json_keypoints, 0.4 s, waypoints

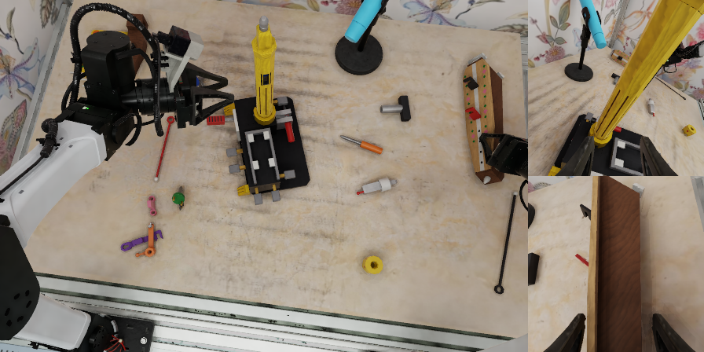R 484 -446 44, 70 24 -68, 4 -95 -30, 60. L 447 112 198, 34 -91 -25, -83 -41 37, 42. Camera 159 1 764, 25 4 -97, 13 -99 -1
{"right": {"points": [400.1, -475.7, 125.3, 481.9, -408.0, 56.3, 485.3, -484.7, 32.2]}, "left": {"points": [406.6, 220.6, 227.8, 421.3, 99.0, 209.1, 472.7, 124.4, 186.5]}}

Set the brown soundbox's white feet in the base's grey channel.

{"right": {"points": [423.5, -467.0, 109.5, 506.9, -399.3, 42.2, 510.7, -476.8, 18.1]}, "left": {"points": [406.6, 220.7, 227.7, 421.5, 99.2, 208.9, 472.6, 124.3, 186.5]}}
